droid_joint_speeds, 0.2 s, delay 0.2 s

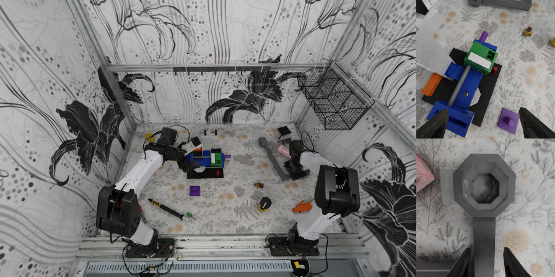R joints -8 100 61 -41 15 66, 325 -399 45, 14 -28 -95, -97 -25 -6, 42. L joints -14 88 71 -43 36 43, 337 124 189, 27 -65 -71, -92 -38 0, 82. Camera -129 58 895, 64 0 -77, -1 -100 -1

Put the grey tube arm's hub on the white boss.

[-0.02, 0.06, -0.04, 0.11, 0.00, -0.02, 0.56, 0.00, 0.00, 0.00, 0.00, 0.00, 0.00, 0.12]
